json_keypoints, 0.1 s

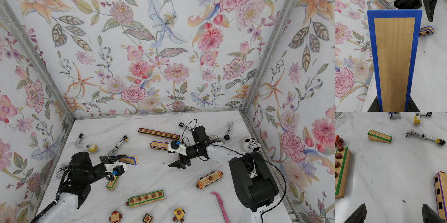R 364 -50 101, 4 88 -47, 100 -3 2, 68. L 333 155 172, 58 -75 -32, -66 -20 -73, 31. Camera -60 -28 866, 70 -3 -72, -6 -100 -2
{"right": {"points": [359.5, -155.7, 157.6, 319.6, -48.5, 100.5, 407.9, -51.1, 102.2]}, "left": {"points": [263.7, 244.7, 210.6, 316.7, 150.2, 153.1, 350.2, 160.1, 190.2]}}

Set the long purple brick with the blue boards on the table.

{"right": {"points": [392.9, -161.5, 166.6, 358.8, -59.4, 97.5, 446.8, -68.9, 96.7]}, "left": {"points": [263.7, 244.7, 210.5, 326.8, 153.2, 164.2, 340.0, 157.1, 178.8]}}
